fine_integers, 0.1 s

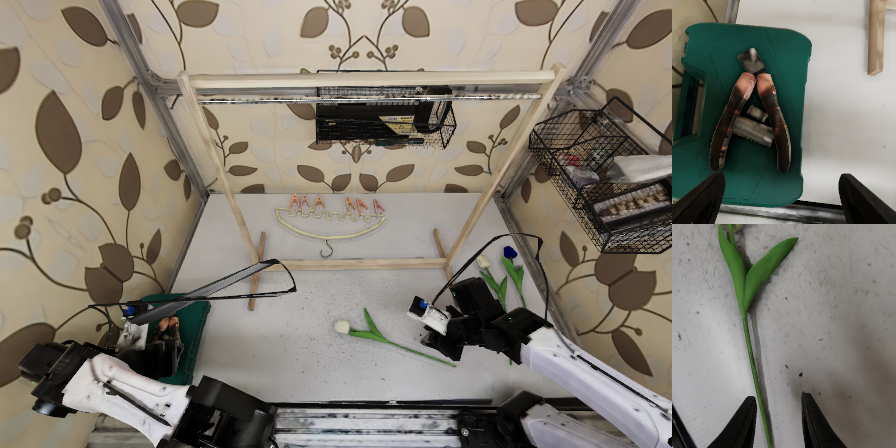R 189 -156 75, 22 44 -87, 88 -48 -1, 33. L 129 451 141, 51 5 -86, 11 -99 1, 85. Camera -58 63 802, 64 1 -77, 1 -100 0
18869,-15568,7532,-24094,-14296,-6237,3265,12876,45102,14115,-30056,-1743,-8372,8459

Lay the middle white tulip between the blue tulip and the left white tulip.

17973,-11517,8296,-23192,-15416,-6107,3508,12875,45103,14116,-30064,-1725,-8349,8508
